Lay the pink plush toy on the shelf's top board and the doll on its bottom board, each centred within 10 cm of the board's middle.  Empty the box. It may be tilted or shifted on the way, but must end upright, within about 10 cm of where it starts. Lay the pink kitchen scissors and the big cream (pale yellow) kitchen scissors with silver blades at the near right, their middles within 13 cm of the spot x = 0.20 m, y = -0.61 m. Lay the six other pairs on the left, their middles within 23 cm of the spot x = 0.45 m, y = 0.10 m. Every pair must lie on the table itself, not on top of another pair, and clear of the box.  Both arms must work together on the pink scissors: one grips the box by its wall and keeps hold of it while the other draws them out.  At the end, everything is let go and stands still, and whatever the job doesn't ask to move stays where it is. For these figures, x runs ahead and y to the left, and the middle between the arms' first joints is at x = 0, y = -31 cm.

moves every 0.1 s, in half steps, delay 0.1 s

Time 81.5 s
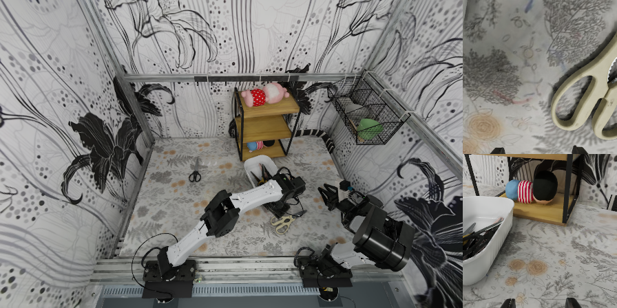C550 R604693360449514585586502551036 L547708337502600504572502430042

L464438573496438489500
L463434578496436489494
L460440577496436489494
L449472570490436494495
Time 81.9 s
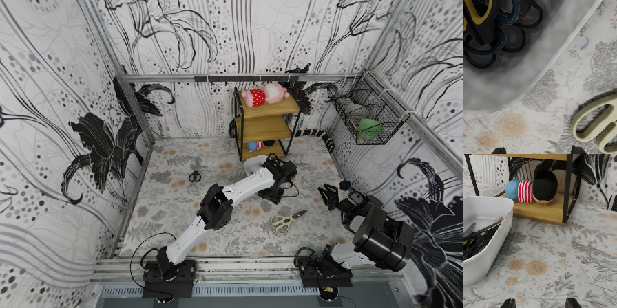C550 R604693360449514585586502551036 L544700350509599506588495453039

L441496565486438497500
L443506564485438495500
L447508564489438493500
L451508562489438493500
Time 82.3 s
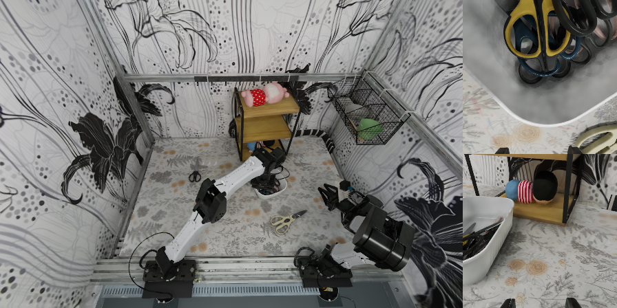C550 R604693360449514585586502551036 L538697359512599507597490477037

L453508563490438492500
L469506542493456492500
L473506541495458491500
L476508538495460491500
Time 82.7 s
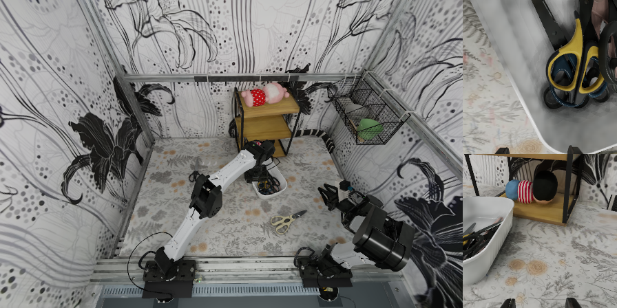C550 R604693360449514585586502551036 L530697369513599508599486506037

L474504539495460491500
L471504538496462493500
L473506532496468493500
L478510525495472496500
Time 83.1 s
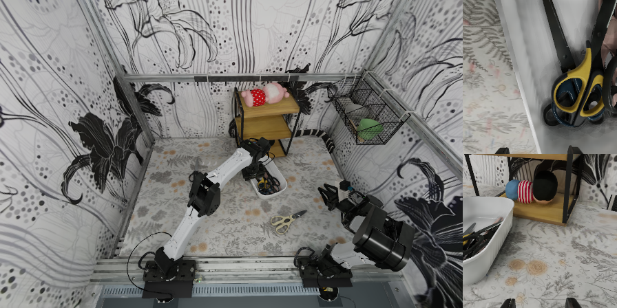C550 R604693360449514585586502551036 L528698374516598509596483522037

L482508520495476496500
L483502522497478495500
L481506523497478495500
L478508522497478495500
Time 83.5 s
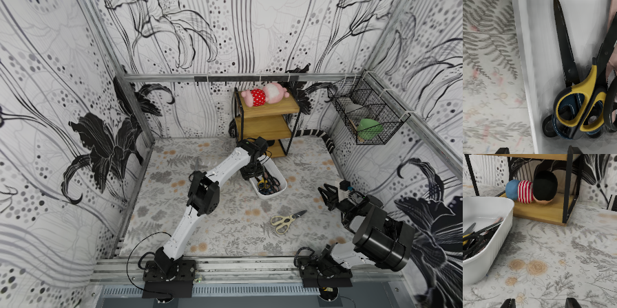C550 R604693360449514585586502551036 L527700377516598510593481530037

L480504517496482498500
L485498514498486497500
L490492511498490497500
L491492508499492498500
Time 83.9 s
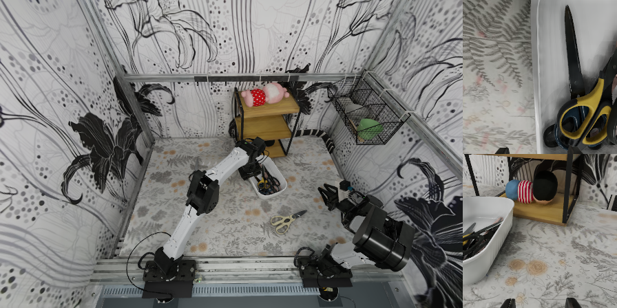C550 R604693360449514585586502551036 L526702378516598510591481536037

L488492507499494498500
L488492507499494498500
L490492506
L491492505
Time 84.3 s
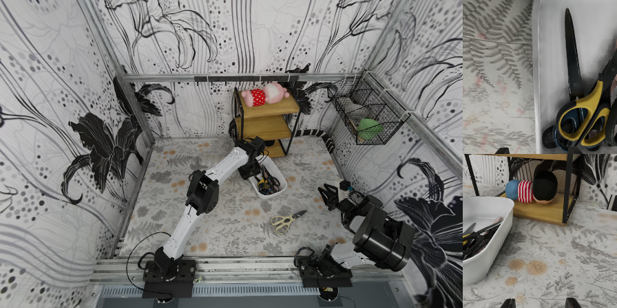C550 R604693360449514585586502551036 L525702379517598510591481537037

L496492500
L499492498
L501492497
L501492497
L501492497
L502492499
L502492499
L502494499
L503494501
L502494499
L502494499
L502494499
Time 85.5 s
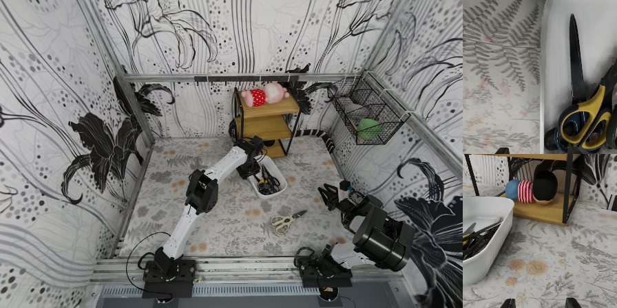C550 R604693360449514585586502551036 L524702379517598510590481539037

hold
hold
hold
hold
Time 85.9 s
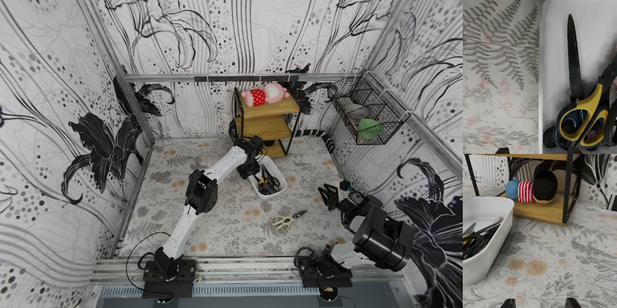C550 R604693360449514585586502551036 L524701379517598510590480539037

L504518502
L509534504
L511546507
L511556507
L510558508
L508554505
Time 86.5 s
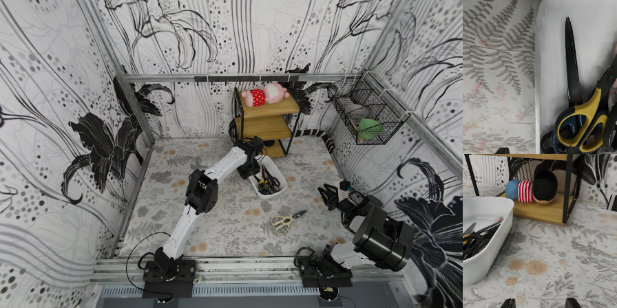C550 R604693360449514585586502551036 L525703380518598512590479539037

L507554503
L507556503496500505500
L505560501496500505500
L507564500494500506500
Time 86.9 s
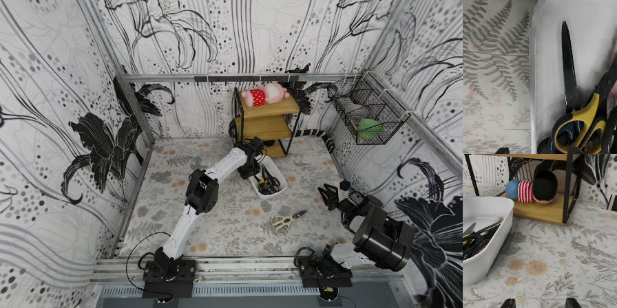C550 R604693360449514585586502551036 L526704381519597513590477538037

L506570499494500506500
L503572498492500507500
L502572499492500507500
L501568497492500507500
